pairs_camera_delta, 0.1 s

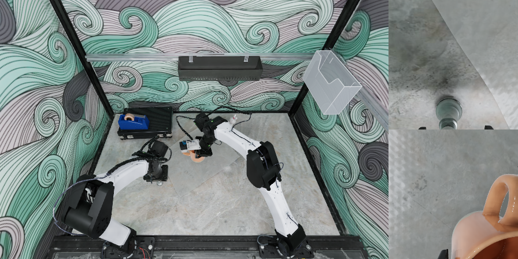R 15 127 937, -35 62 70, -18 -78 60, 10. L -162 221 889, 2 45 89, 100 -1 -2, 47. Camera 876, -1 -64 -76

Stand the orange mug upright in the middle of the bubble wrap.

R: rotation rx=+0.1 ry=-0.1 rz=+0.0 grip=-9 | L: position x=-4 y=+10 z=+5 rotation rx=-1.5 ry=-1.0 rz=+0.2 grip=-1
